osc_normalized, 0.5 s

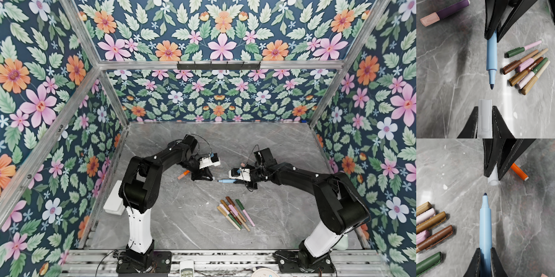R 313 -66 78, 15 71 -69, 98 0 21, 14. L 326 53 85, -16 -70 -70, -97 -2 25, 14. Camera -113 57 903, 64 1 -77, 0 -100 -1

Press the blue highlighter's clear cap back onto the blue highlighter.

[0.000, -0.003, 0.000, -0.003, -0.010, 0.005, 1.00, -0.002, 0.000, -0.002, -0.001, 0.004, 0.007, 1.00]
